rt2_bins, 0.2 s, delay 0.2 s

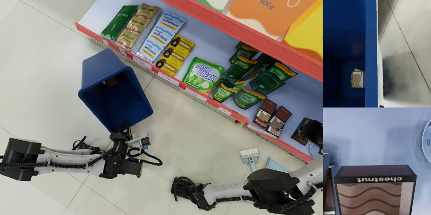R 364 -528 182, 30 -8 -95, -26 -97 0, 45. L 181 137 115, 94 17 -28, -24 -25 -94, 7. Camera 125 -35 861, 22 7 -97, 33 -95 0

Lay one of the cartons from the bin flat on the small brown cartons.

0 131 127 125 128 130 129 255 128 128 128 128 128 128 255
